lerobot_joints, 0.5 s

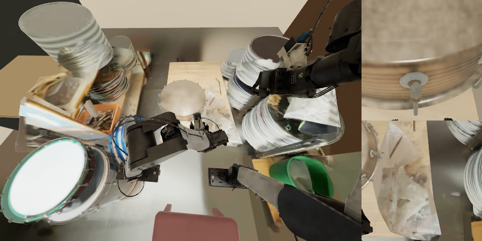R joints -13 76 99 -84 -7 -11, 273 -272 325, 49 1 -87, 0 -100 -2, 92. L joints -68 119 62 -20 -63 -78, 278 -52 43, 86 25 -44, 29 -96 4, 36. Camera 8 -5 600, 45 6 -89, 6 -100 -3
{"right_j1.pos": -13.1, "right_j2.pos": 76.3, "right_j3.pos": 98.9, "right_j4.pos": -83.9, "right_j5.pos": -6.9, "right_j6.pos": -11.0, "right_grip.pos": 100, "left_j1.pos": -67.6, "left_j2.pos": 119.1, "left_j3.pos": 62.2, "left_j4.pos": -20.2, "left_j5.pos": -63.4, "left_j6.pos": -78.3, "left_grip.pos": 39}

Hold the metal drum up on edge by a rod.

{"right_j1.pos": -13.1, "right_j2.pos": 76.3, "right_j3.pos": 98.9, "right_j4.pos": -83.9, "right_j5.pos": -6.9, "right_j6.pos": -11.0, "right_grip.pos": 100, "left_j1.pos": -62.3, "left_j2.pos": 121.5, "left_j3.pos": 60.3, "left_j4.pos": -7.4, "left_j5.pos": -63.5, "left_j6.pos": -65.1, "left_grip.pos": 38}
